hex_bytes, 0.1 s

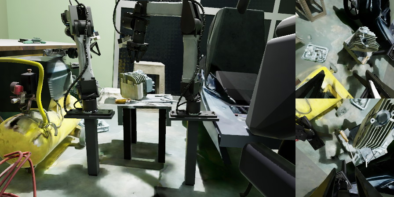R -62 95 1133, -18 98 11, 51 0 86, 44. L -304 80 1315, 57 76 32, 68 -22 -70, 92. Camera 328, 0 25 97, 100 0 0

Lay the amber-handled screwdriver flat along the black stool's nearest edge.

done
